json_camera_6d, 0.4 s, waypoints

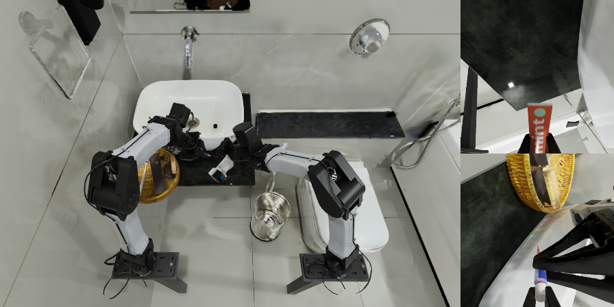R -65 2 928, -79 3 61, -49 -63 -60, 10. L -100 2 941, 50 35 79, 19 -94 30, 13. Camera 905, -1 -56 -83
{"right": {"position": [-0.065, 0.002, 0.928], "rotation": [-0.365, 0.776, -0.515, -0.489, -0.630, -0.603], "gripper": 0.010}, "left": {"position": [-0.100, 0.002, 0.941], "rotation": [-0.847, 0.001, 0.531, 0.185, -0.937, 0.297], "gripper": 0.013}}

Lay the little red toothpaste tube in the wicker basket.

{"right": {"position": [-0.068, 0.004, 0.930], "rotation": [-0.367, 0.772, -0.518, -0.478, -0.635, -0.607], "gripper": 0.002}, "left": {"position": [-0.097, 0.002, 0.939], "rotation": [-0.842, 0.003, 0.540, 0.186, -0.937, 0.295], "gripper": 0.000}}
